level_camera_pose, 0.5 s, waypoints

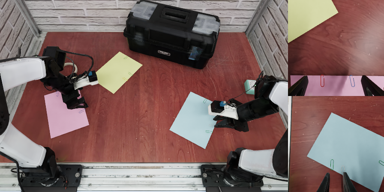R 269 634 288, -55 83 6, 7 -3 100, 25. L -249 661 413, 32 94 15, 38 1 -92, 90. Camera 707, 0 85 53, 100 0 0
R567658322445583506507497600025 L438665353532594515538501408090

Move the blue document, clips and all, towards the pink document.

R566663318443582502505501600023 L438666352533594513538499407089
